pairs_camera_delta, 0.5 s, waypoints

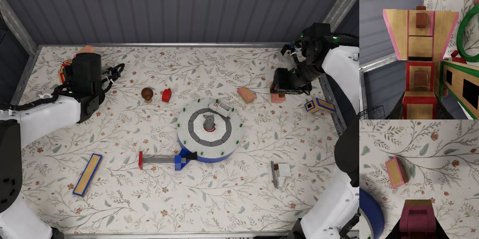R 311 -94 752, -16 23 96, 99 3 16, 31. L -329 -145 723, -59 -46 66, -1 83 56, 31. Camera 709, 2 -49 -87

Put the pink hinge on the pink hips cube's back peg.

R: position x=-18 y=-17 z=-24 rotation rx=+7.6 ry=-3.8 rz=-4.2 grip=-31 | L: position x=+10 y=-18 z=-29 rotation rx=+2.0 ry=+3.9 rz=+1.5 grip=-31
